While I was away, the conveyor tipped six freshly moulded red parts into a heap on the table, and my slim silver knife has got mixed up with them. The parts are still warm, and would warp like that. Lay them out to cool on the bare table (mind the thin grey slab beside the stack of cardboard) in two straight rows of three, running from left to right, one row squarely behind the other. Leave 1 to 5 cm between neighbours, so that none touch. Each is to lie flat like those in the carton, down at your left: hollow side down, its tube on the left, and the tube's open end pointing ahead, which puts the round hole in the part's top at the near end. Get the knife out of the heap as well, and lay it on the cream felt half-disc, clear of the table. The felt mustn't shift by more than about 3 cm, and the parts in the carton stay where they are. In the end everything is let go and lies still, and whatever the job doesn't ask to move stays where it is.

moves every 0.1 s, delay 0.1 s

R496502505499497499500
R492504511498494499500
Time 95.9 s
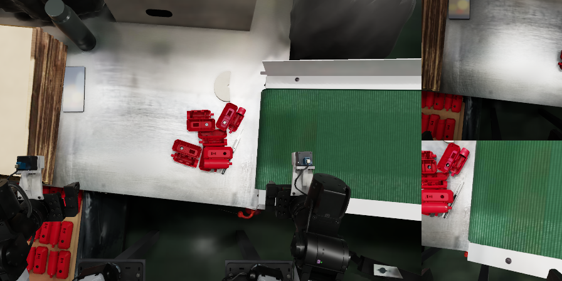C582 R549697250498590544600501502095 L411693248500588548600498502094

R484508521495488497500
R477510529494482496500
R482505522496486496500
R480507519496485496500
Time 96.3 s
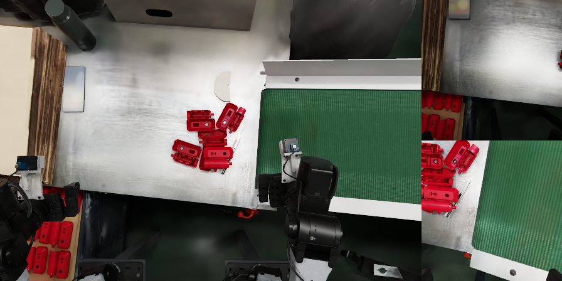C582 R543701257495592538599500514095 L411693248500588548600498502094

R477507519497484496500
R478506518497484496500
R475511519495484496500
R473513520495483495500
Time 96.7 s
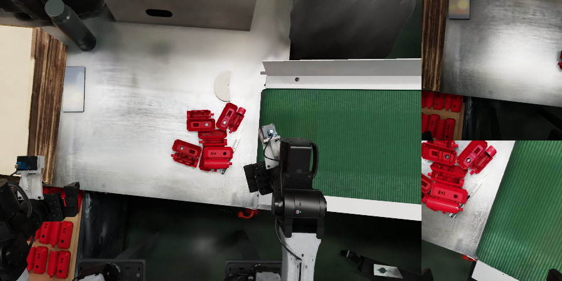C582 R536705264493594532595497530095 L411693248500588548600498502094

R474511517496484496500
R471514514495483495500
R471515514495483495500
R471513513496484495500
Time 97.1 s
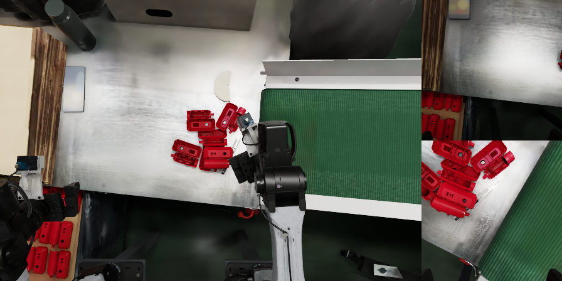C582 R528709270492596527590495544095 L411693248500588548600498502094

R469517511495483495500
R468518510494483495500
R470517510495484495500
R468519507494483495500
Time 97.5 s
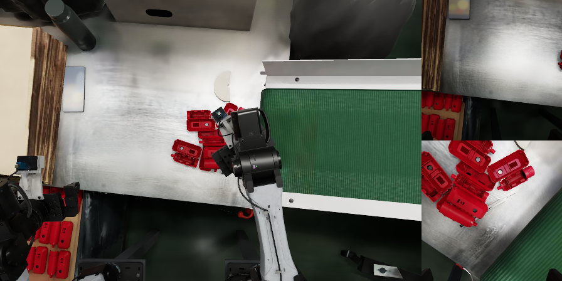C582 R515716276491597521579494561095 L411693248500588548600498502094

R468521504494483495500
R468520503494483495500
R466522501494483495500
R466523500494483495500
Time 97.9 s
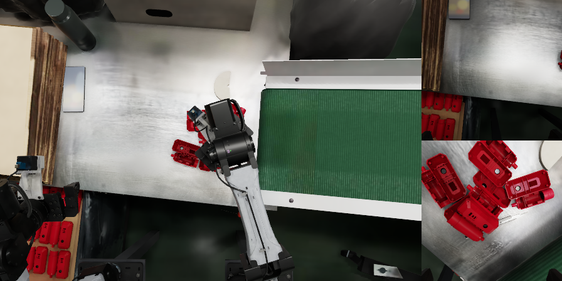C582 R504722278492598516568494573095 L411693248500588548600498502094

R467523498494483494500
R466524497494483494500
R466525495494483494500
R467526492493483494500
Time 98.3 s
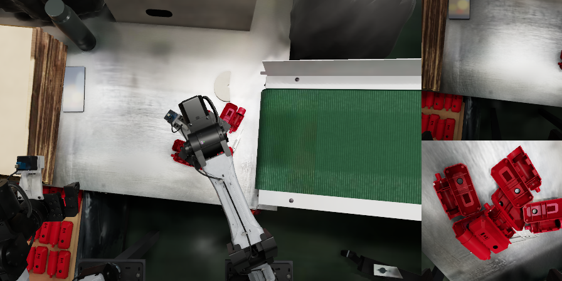C582 R492730279494599511554493584095 L411693248500588548600498502094

R480518492494488495500
R484516491495489495500
R486514491495490496500
R484514491495490496500
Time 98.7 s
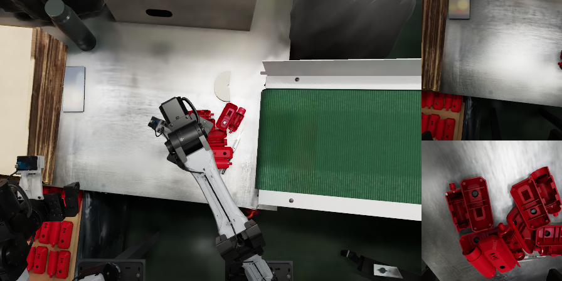C582 R486735278496600508545494589095 L411693248500588548600498502094

R483515490495491496500
R487514489495492496500
R492511491495494496500
R494508493496495496500
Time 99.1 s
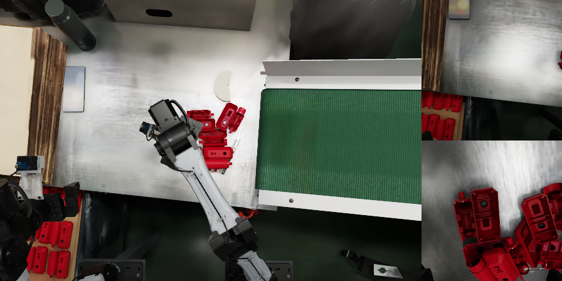C582 R480739277498600506537495593095 L411693248500588548600498502094

R495508493496495496500
R495509490495495496500
R495509489495494496500
R495509489495495496500
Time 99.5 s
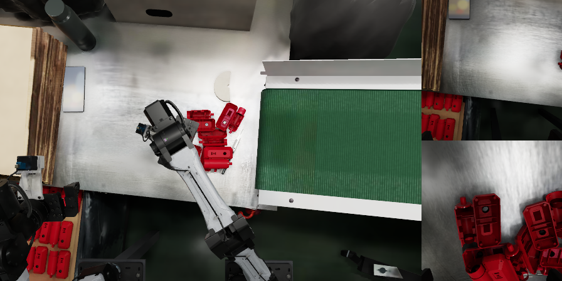C582 R478741277499600506535494594095 L411693248500588548600498502094

R497508490495496497500
R499506491496497497500
R501504492496497497500
R501504492496498497500
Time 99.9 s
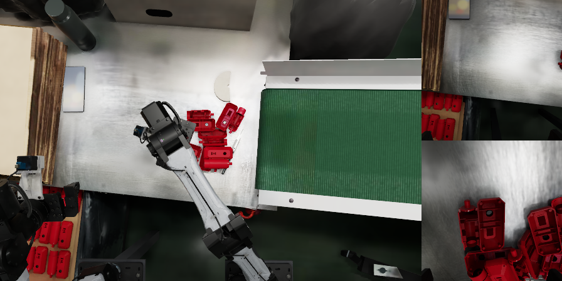C582 R477742277499600506532495595095 L411693248500588548600498502094

R501504492496498497500
R501504492496498497500
R501504493496498498500
R501502494497499498500
R501500497
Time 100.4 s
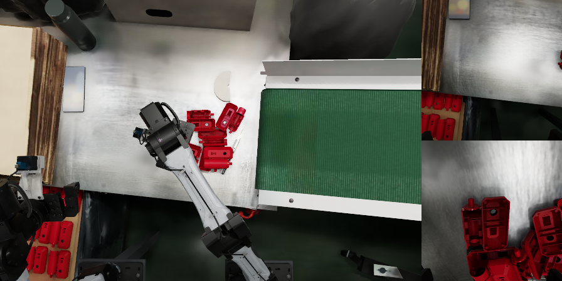C582 R477743275501600503531497595095 L411693248500588548600498502094

hold
hold
hold
hold
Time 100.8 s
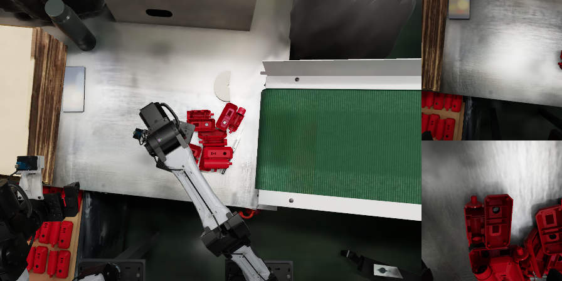C582 R477743275502600502530498595095 L411693248500588548600498502094

hold
R499510501500500501500
R498518502499500501500
R498533503497499501500
R497540504497499502500
R497539504497499502500
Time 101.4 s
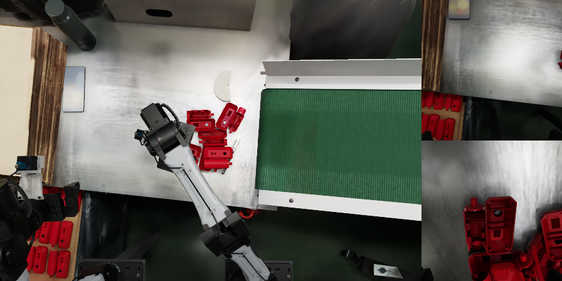C582 R477749274503600500530500596095 L411693248500588548600498502094

R497537504498500503500
R496531505499500504500
R496525504500500505500
R496523504500500504500
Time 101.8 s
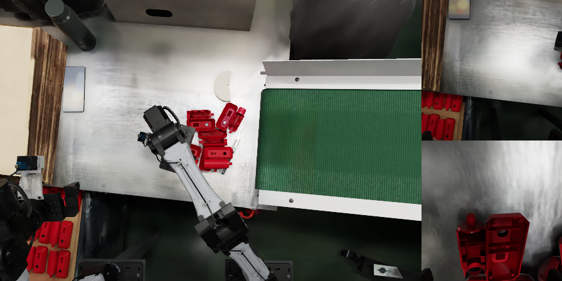C582 R477759274503600497528502596095 L411693248500588548600498502094

R496521503500500504500
R497519502500500504500
R498517501499500503500
R498515501499501503500
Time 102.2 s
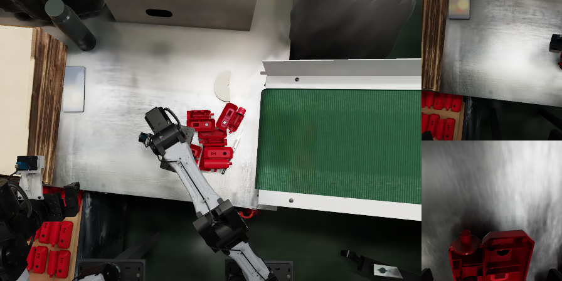C582 R476764274503600497528502596095 L411693248500588548600498502094

R498514501499501503500
R499514500499501503500
R500515499
R500513499
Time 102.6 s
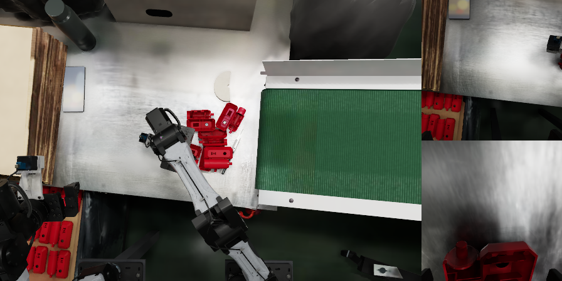C582 R476767275502600498528502596095 L411693248500588548600498502094

R500510499
R500507499
R500506499
R500506498
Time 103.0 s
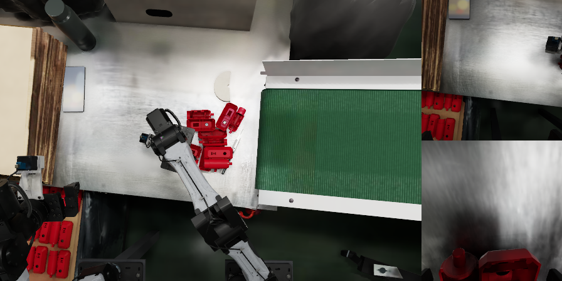C582 R476768275502600498528501596095 L411693248500588548600498502094

R500505498
R501504499
hold
hold
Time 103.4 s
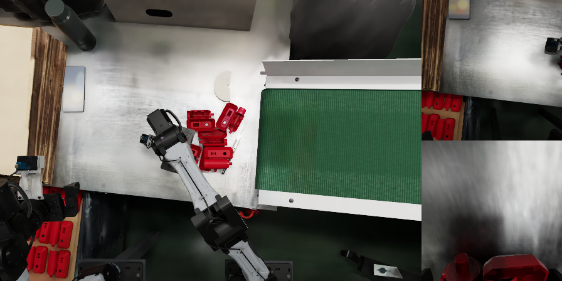C582 R475769274500600497528503596095 L411693248500588548600498502094

hold
hold
hold
hold
R500500499500500500467
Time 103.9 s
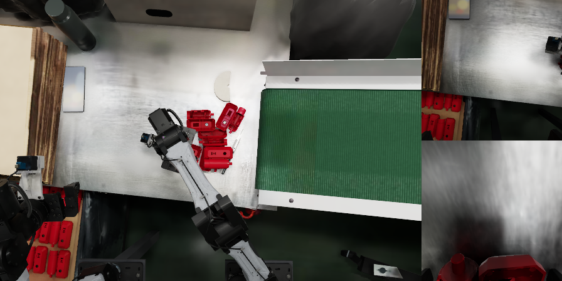C582 R476769275500600497529503596095 L411693248500588548600498502094

R500500499500500500467
R500499500500500500482
R500499500500500500492
R500499500500500500492
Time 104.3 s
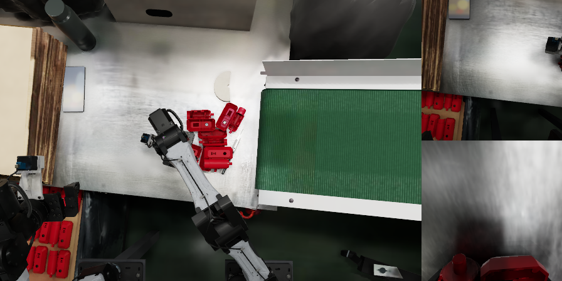C582 R476770274500600496529504596071 L411693248500588548600498502094

R500499500500500500492
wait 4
R499488501 L502501504501499498500
R499478501 L505501508501499496500
R498463503 L509502514502498492500
R498454503501500502490 L512503520503497488500
R499459501 L512502521503497488500
R496470506503502507490 L516502526504497485500
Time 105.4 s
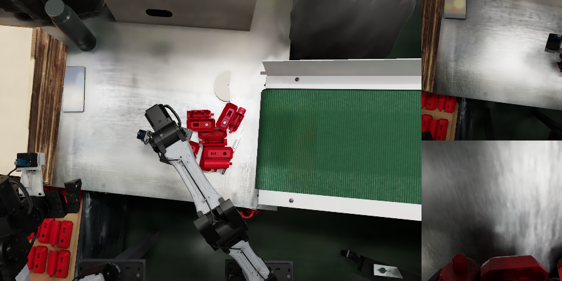C582 R474759277498600498528502596071 L413694251505588548599491505094

R490475515506503513490 L520503530504496483500
R483477527511504520490 L524502534505496480500
R477475536515504524490 L525502535504496478500
R474471540518503527490 L525502535504496477500
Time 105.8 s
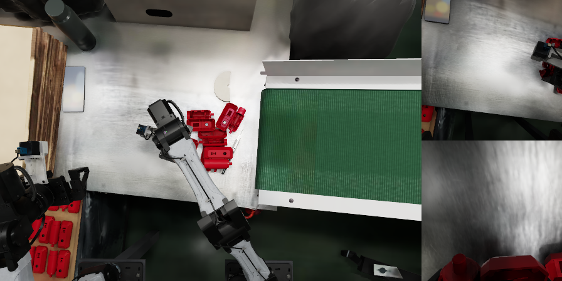C582 R473758280489599500531504595071 L417696257515586550597478508094

R471466543519502528490 L526501534503496477500
R471461543520501529490 L527501533503496476500
R472457543522500529490 L528500532502496476500
R474452542523499529490 L528500530501497476500
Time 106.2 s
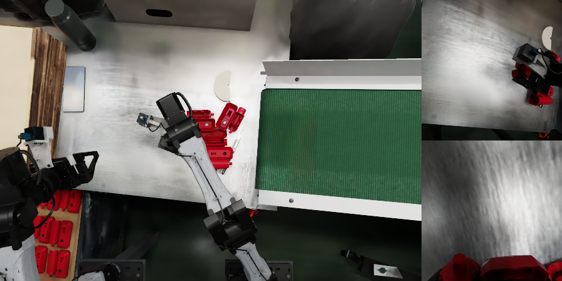C582 R468756289468594511533500594071 L424697266529581552590459513094

R475447541524499529490 L528500530500498476500
R477441540525497529490 L528500528499498476500
R480438538525497529490 L528500526498498476500
R483434535526496528490 L528500524498499476500
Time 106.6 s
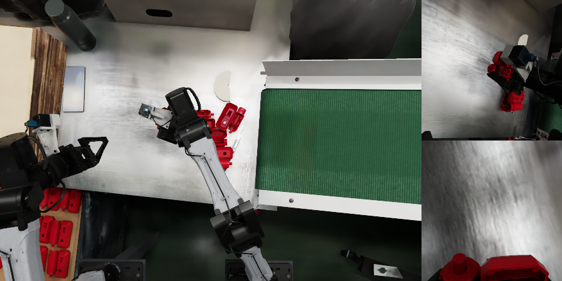C582 R463750299445580525534493594071 L431699274545573551577439518094

R485432532527495528490 L528500523497499476500
R488429527528494527490 L527500522496500476500
R490427523529493526490 L527499522496501476500
R493425519530492525490 L527499520495501477500
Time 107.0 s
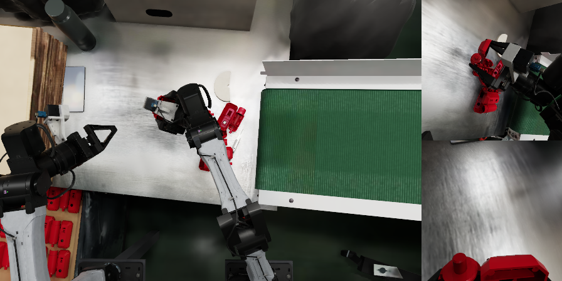C582 R462741306429561535532484593071 L438700280558565549563426523094

R496423515531491524490 L527499518495502477500
R499424509531490523490 L527499516494502477500
R502424503532489522490 L527500515493503477500
R504426497533489520490 L526500514492504477500
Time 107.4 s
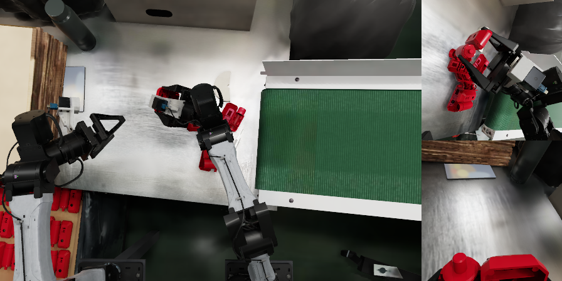C582 R463731310417539540530471591071 L445701285570555545547416528094

R506427492534488519490 L525499512492504478500
R509428486535488517490 L524499510491505478500
R511430481535487516490 L524499509491505478500
R513433474536487514490 L524500508490506479500
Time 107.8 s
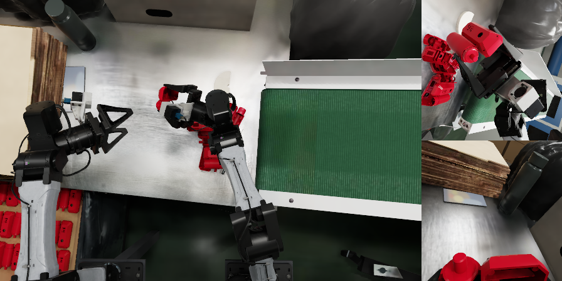C582 R466723308410520538527457586071 L450702288579546540533412534094

R514435470536487512490 L523501506489507479500
R515440465536487510490 L522500505489507480500
R514445465534488508490 L519499503490507482500
R511452469529491506490 L515499501492507485500
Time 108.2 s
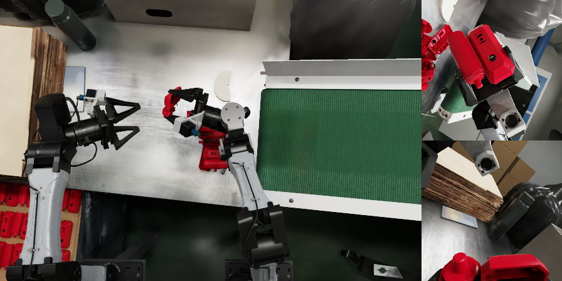C582 R472714300404501529522437574071 L457703290588534532518412544094

R509458472525493505490 L512499500494506487500
R508463475522494504490 L510500500495505489500
R508467477520495503490 L509500500496505491500
R508470481517496503490 L508500500496505492500
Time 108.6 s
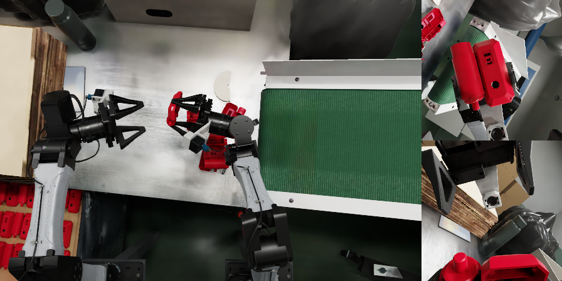C582 R474709293402494520518426564071 L459703290592528528512413548094

R507472483515497503490 L507501500496505493500
R505473486513499503490 L506500500498504494500
R505475487511499502490 L506498500499504494500
R505476487511499502490 L506498500499504494500
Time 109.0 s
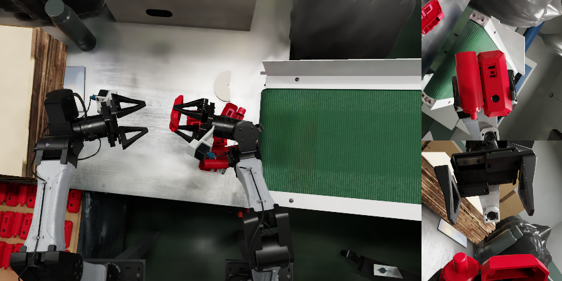C582 R476708290402492517516421559071 L460704290593526525510415551094

R506476487511499502490 L506499499498504494500
R505477488510500502490 L505501500498504495500
R504478491508501502490 L505502500499504496500
R503478493507501502490 L504502500499503496500
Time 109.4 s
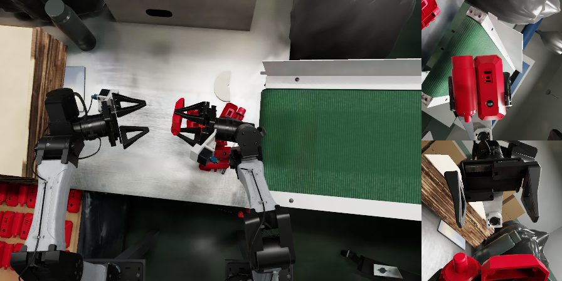C582 R477707288401491514515418555071 L461704290594524524508415552094

R502479495506501502490 L504500499500503496500
R502480496506501502490 L504499499500503496500
R502480497505502502490 L503501499500503497500
R502480497505502502490 L502502499
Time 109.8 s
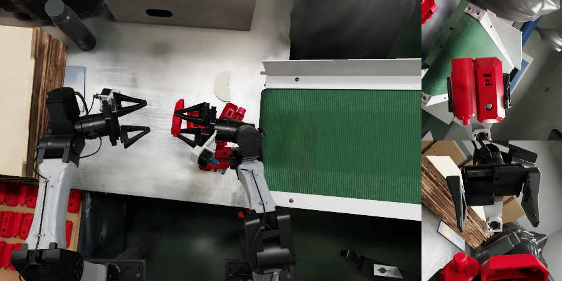C582 R477707287401491513515417554071 L461703290595522523507415552094

R502483498504502502490 L500503500
R502488499503502502490
R501496502
R501500503
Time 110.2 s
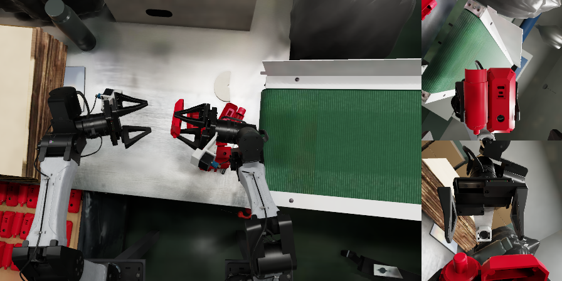C582 R477702286401489513516415550071 L462704290596520521507415553094

R500502503
R500502502
R500502502
R500502501
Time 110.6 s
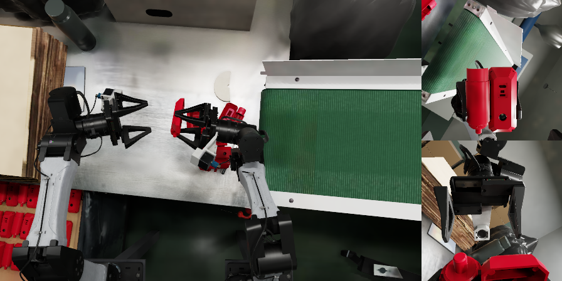C582 R478701286402488514518415550071 L462704290596520521507415552094

R500502501
R500502501
R500502500
R500502501
R500502501
R500502500 L511501502499500501500
R500502500 L521503504
L533504507500501502500
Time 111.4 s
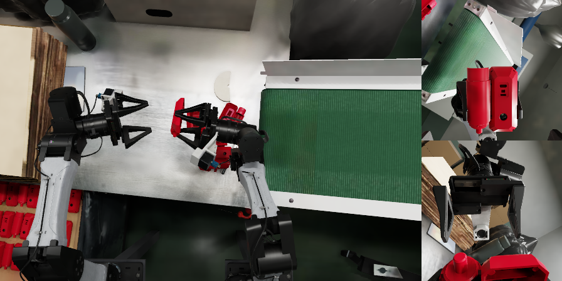C582 R478701286402488515518415550071 L463704290596520520507415552094

R500502501 L536505509
L529504511501498503500
L522505513501497502500
L517505513501496502500
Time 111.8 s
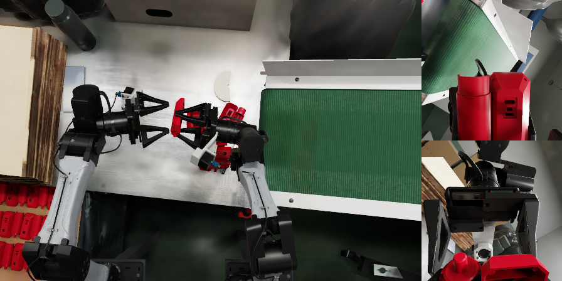C582 R478701286402488515518415550071 L476705290596522515511415552094

L514506513501496502500
L512505511501496501500
L511504509501496501500
L510503508501496501500
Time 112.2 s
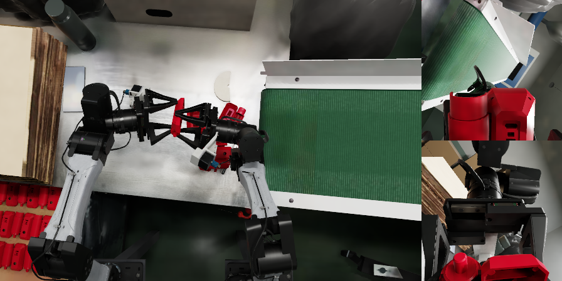C582 R478701286402488515518415550071 L480706292596522516511416553094

L509503508501496501500
L508503509501497501500
L508504508501497500500
L506504508501497500500
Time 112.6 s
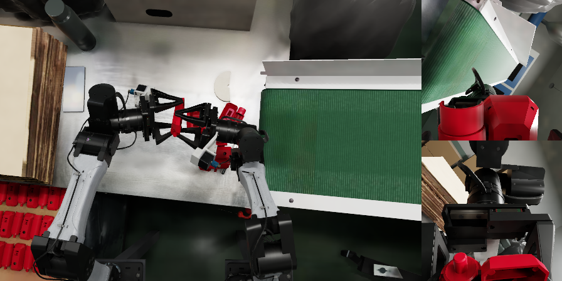C582 R478702287402488515518415550071 L482706293596523517510416553094

L503501507502497500500
L501500506502497501500
L500501506502497501500
L500501506501497501500
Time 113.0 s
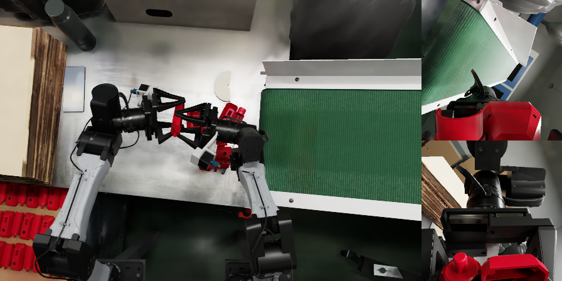C582 R478702287402488515518415550071 L483707293596522517510416553094

L500501505501497501500
L500501504
L501501503
hold
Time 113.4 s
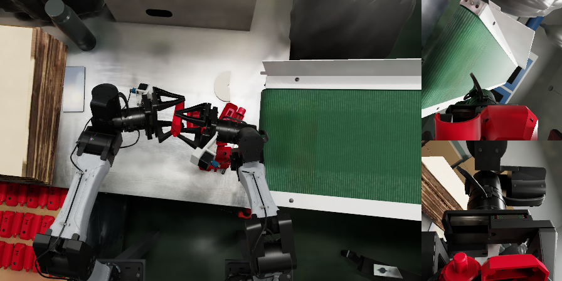C582 R478702287402488515518415550071 L483707294595523519510416553094

hold
hold
hold
hold
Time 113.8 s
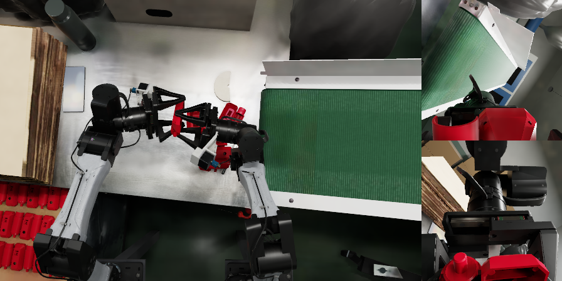C582 R478702287402488515518415550071 L484707295595523520509415552094

L499500499500501500467
L500500499500501500467
L500500499500501500482
R499501498 L500497499500501499492
